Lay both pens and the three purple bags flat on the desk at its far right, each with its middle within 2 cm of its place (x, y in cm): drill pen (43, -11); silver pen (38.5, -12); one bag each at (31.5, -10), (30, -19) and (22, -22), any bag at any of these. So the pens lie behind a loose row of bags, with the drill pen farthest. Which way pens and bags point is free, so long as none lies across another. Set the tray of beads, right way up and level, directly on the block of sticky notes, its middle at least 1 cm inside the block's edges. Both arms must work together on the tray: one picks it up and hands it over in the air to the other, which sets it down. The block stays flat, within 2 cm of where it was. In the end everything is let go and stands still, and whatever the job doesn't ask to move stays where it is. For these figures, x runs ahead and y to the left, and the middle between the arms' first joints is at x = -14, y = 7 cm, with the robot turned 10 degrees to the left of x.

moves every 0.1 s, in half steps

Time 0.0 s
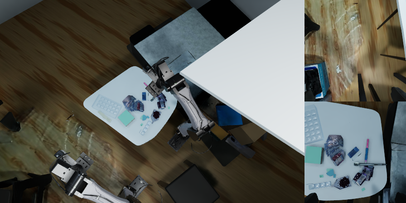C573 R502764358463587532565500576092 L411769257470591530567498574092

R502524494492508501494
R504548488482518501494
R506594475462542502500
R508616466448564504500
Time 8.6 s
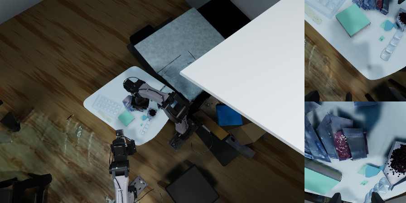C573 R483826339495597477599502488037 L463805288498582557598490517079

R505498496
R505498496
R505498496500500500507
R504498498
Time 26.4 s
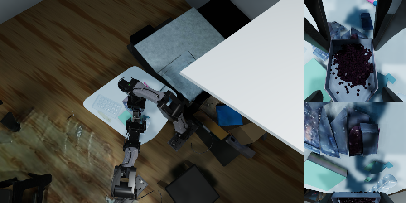C573 R478825339500597475600499494054 L477828326503562578600500497070

L501474523510498497494
L501474523508498496494
L501476523507498498494
L501480518507498498494
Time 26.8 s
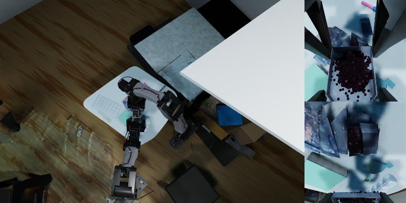C573 R478825339500597475600499494054 L477827328503560580600500497062

L499488512504498498494
L499498504501498498494
L499500502500498497494
L499498502501498498494
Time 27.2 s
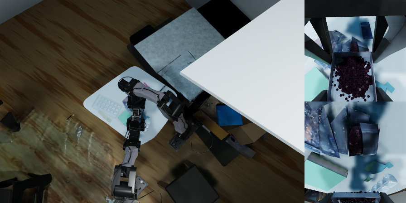C573 R478825339500597475600499494054 L477825329503559581600499497054

L500498500500498500494
L500498500500500500495
R500500500500498500527 L499498502500498500495
R500500500500498500527 L500498500500500500507
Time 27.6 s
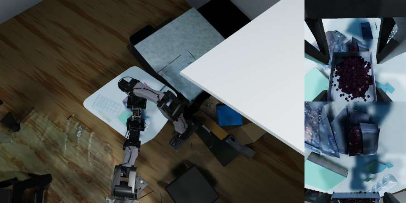C573 R478825339500597475600499494072 L477825329503559581600498498054

R500500500500498500515
hold
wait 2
R502494521
R503488544
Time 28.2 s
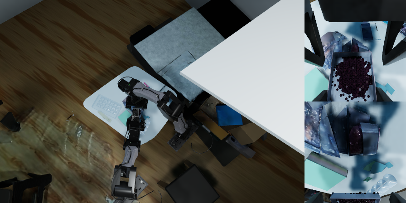C573 R478825339500597475600499495080 L477825329503559581600498498054

R517484589505482504500
R534482626512466507500
R559492640520436510495
R576500637530410510495
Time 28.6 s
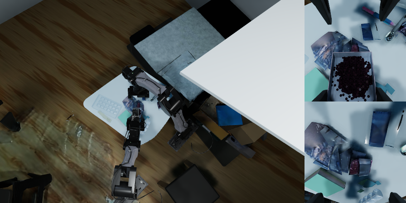C573 R482822357497598480599505511077 L477825329503559581600498498054

R578512621532398506494 L485504497
R567518616534396505494 L469504495
R549528605532410504494 L445508490
R538538597530424502494 L421512487
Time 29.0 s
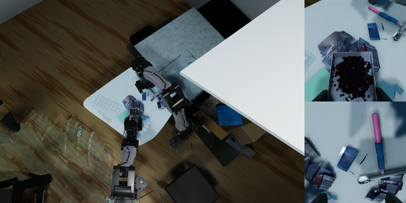C573 R491823371500600491585505553068 L471825330501559581600500499054

R526542573522448501494 L421522482
R516542559517466500494 L435534480500506497500
R507530545514480501494 L467546484500510497500
R504522535512488501494 L488556486500510497500
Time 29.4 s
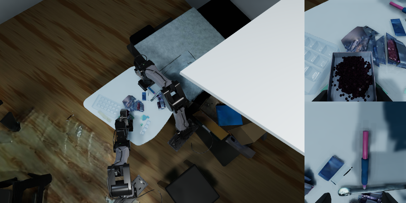C573 R493827376501600495574503567061 L459827328499559581600500502054

R503516530510494500494 L503550490500510497500
R506514526510498500494 L506538492502508497500
R505514524508500499494 L504518495504506498500
R505514524507502500494 L502512494
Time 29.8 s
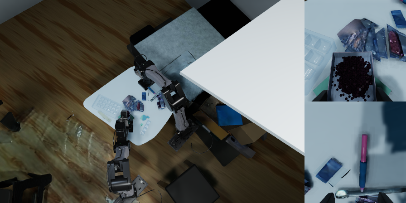C573 R493827378501600497572502569052 L459833328501559580600499499054

R505512521507502500494 L501512491
R503508512504502501494 L501514488
R501504506 L502516487
L502518487
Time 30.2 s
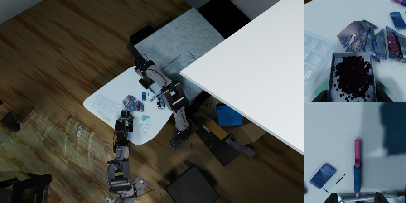C573 R494829380501600499573500568045 L459833328502558581600499498054

L501516488
L502510494
hold
hold
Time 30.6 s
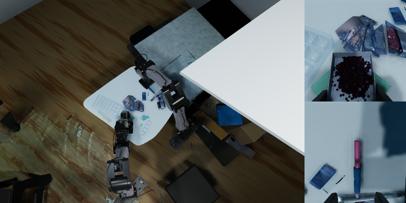C573 R494829380500600500573500568045 L460834327503559581600498497054

hold
hold
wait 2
R502510501 L498510499
R504522505 L498516499
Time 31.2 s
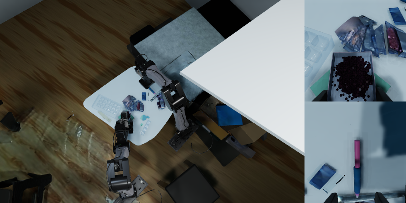C573 R494829380501600499573500568045 L460834327503559581600498497054

R504538505 L500516500
R501550508 L500510500
R499550509 L499502502502500501527
R495546511 L499502502500500500527
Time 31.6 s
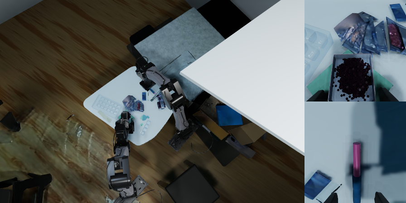C573 R495837379502600498573500568045 L460836327503559581600498497072

R495536514 L500502500500498500516
R495530514
R496522512503498502495
R496518509503500502495
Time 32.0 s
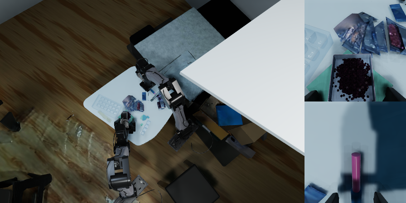C573 R495841380501600499573500569042 L460836327503559581600498497080

R497514508502500501492 L498482486
R498512506502500501492 L497460473
R499508504502500501492 L497426433507494500500
R499506504502500501492 L493392401517490500500
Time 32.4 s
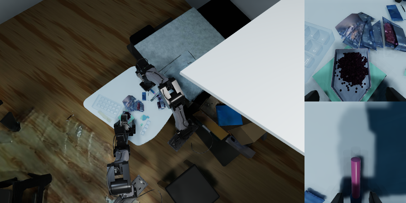C573 R495842380501600499573500569030 L460831321503557582600499498080

R499504504500500500492 L492398382524486500500
R499502504500500500492 L489420383528484498500
R499502504500500500492 L491460407520486497500
R499502504500500500492 L491476431512488497500
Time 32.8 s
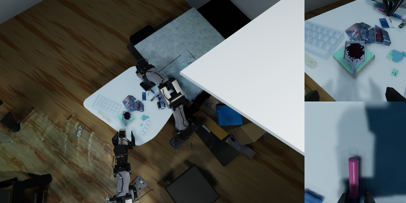C573 R495842380501600499573500569020 L460820304499546589600499501080

R496502502500500500492 L490478470510490497500
R496502502499500502493 L491484486505492496500
R494502501499500502494 L490496493500494497500
R496502499499498502495 L492498494500494497500
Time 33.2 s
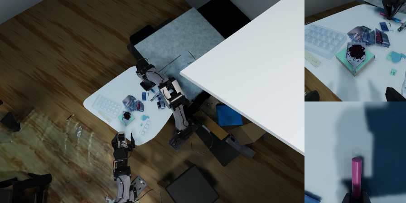C573 R495842381502600500573498568012 L459818301498542591600499503080

R496502499499498502495 L494498495500494497500
R496502499499500502495 L494496495
R496502499499500502506 L494496495
R496502499 L495496496
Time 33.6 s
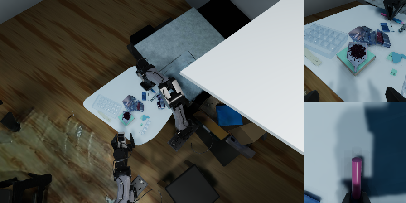C573 R495842381502600500573499569012 L459817300497542591600498504080

R496502499 L497500498
R497502498
R497502498
R497502498
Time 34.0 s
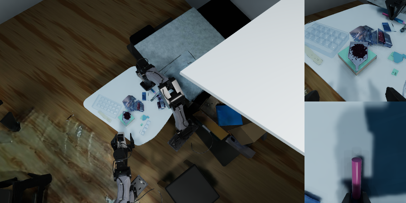C573 R495842381502600500573499569012 L459817300496542590600498506080

R497502498
hold
R492498504
R487496508
R480492517
R476488522
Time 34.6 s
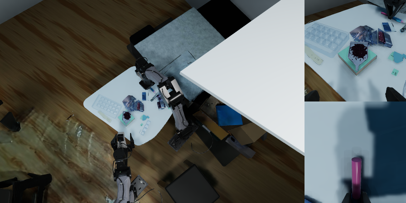C573 R494842383501600500573499569012 L459817300496542590600498506080

R475472524
R476458520
R469434522499522502500
R460414525499544502500
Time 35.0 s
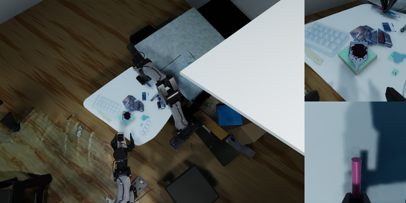C573 R488838392499600503575499566012 L459817300496542590600498506080

R446422523498578506500
R442440515496602509500
R443468503492620511500
R443484503489628515500
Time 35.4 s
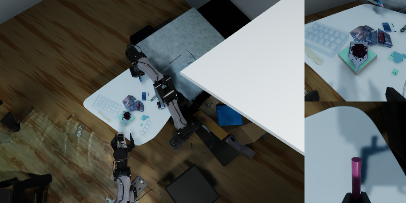C573 R477830399493599508596504528012 L459817300496542590600498506080

R444488506491628516500
R443486510493624517500
R447488511493614517500
R453494510493604517500
